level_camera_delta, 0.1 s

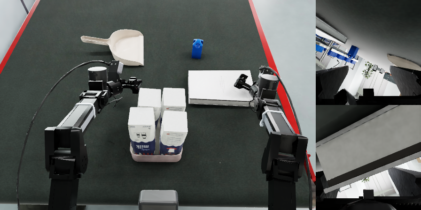R 363 817 723, 0 45 89, -88 -41 22, 84. L -123 759 688, 57 44 70, -82 40 41, 85. Camera 853, -2 80 60, 100 3 0

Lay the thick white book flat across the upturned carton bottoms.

R498498501501501500501 L500500500500500500501
